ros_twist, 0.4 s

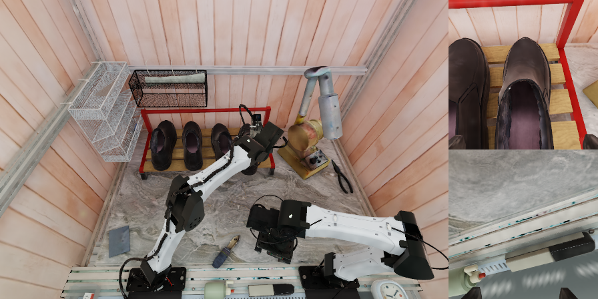R 48 -80 131, -16 8 -98, -38 -93 -1, 60. L 445 -52 242, 81 -2 -58, -2 -100 0, 91. Camera -120 78 871, 64 -2 -77, -1 -100 1

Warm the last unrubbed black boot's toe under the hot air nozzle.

right_twist: {linear: {x: 0.000, y: 0.000, z: 0.000}, angular: {x: 0.00, y: 0.00, z: 0.00}}
right_gripper: {position: 0.060}
left_twist: {linear: {x: 0.054, y: -0.014, z: -0.035}, angular: {x: -0.07, y: -0.07, z: -0.02}}
left_gripper: {position: 0.092}
